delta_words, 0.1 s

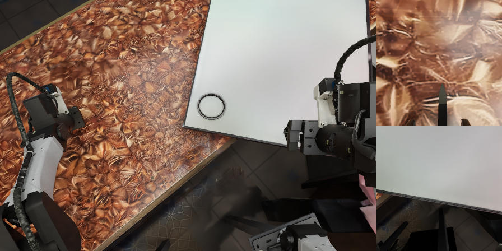R 267 523 157, 1 91 41, 100 0 -2, 93. L -388 737 283, -21 80 56, 93 0 36, 38. Camera 764, -1 95 32, 100 1 0

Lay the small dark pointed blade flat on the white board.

R right 0 tipaway 0 open 1 L right 4 down 22 near 6 tipnear 2 cw 1 open 1
